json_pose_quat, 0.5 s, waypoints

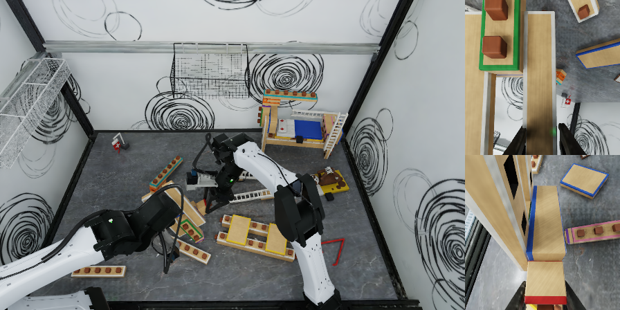R 286 13 145, -38 53 -76, 92 25 -29, 31. L 233 140 201, 70 -1 -71, -34 87 -35, 31. Camera -131 -49 897, 64 -2 -77, -1 -100 1
{"right": {"position": [0.286, 0.013, 0.145], "rotation": [0.337, -0.606, -0.716, -0.082], "gripper": 0.031}, "left": {"position": [0.233, 0.140, 0.201], "rotation": [0.366, -0.233, 0.895, -0.099], "gripper": 0.031}}

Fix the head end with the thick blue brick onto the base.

{"right": {"position": [0.286, 0.012, 0.148], "rotation": [0.336, -0.605, -0.717, -0.080], "gripper": 0.000}, "left": {"position": [0.234, 0.140, 0.202], "rotation": [0.367, -0.235, 0.895, -0.101], "gripper": 0.000}}
